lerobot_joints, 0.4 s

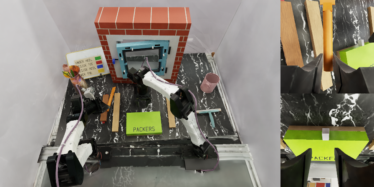R joints 45 130 120 -81 -3 43, 270 12 100, -5 2 -100, 3 -100 -3, 44. L joints 8 52 26 -14 36 -15, 252 233 117, 70 -49 -52, -15 -81 56, 18. Camera -179 -1 964, 52 3 -85, -1 -100 -4
{"right_j1.pos": 44.5, "right_j2.pos": 130.4, "right_j3.pos": 120.3, "right_j4.pos": -80.8, "right_j5.pos": -3.5, "right_j6.pos": 43.4, "right_grip.pos": 50, "left_j1.pos": 8.3, "left_j2.pos": 52.1, "left_j3.pos": 25.6, "left_j4.pos": -13.9, "left_j5.pos": 36.0, "left_j6.pos": -15.4, "left_grip.pos": 20}

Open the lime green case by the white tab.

{"right_j1.pos": 44.9, "right_j2.pos": 131.3, "right_j3.pos": 116.1, "right_j4.pos": -78.1, "right_j5.pos": -3.9, "right_j6.pos": 43.9, "right_grip.pos": 51, "left_j1.pos": 8.8, "left_j2.pos": 51.6, "left_j3.pos": 27.0, "left_j4.pos": -9.5, "left_j5.pos": 39.5, "left_j6.pos": -15.4, "left_grip.pos": 0}
